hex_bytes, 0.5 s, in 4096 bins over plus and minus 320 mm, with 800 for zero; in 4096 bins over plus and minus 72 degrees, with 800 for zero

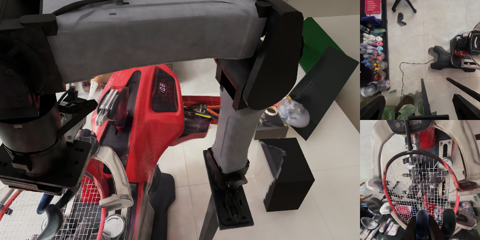R -192 338 145, -25 97 -1, 96 25 -8, 16. L -90 268 -284, -44 90 -3, -10 -1 100, 92. Camera 1508, 0 78 63, 100 0 0

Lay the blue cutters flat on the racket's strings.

7B880A8B977A83C7D9FFF800800800800800800000
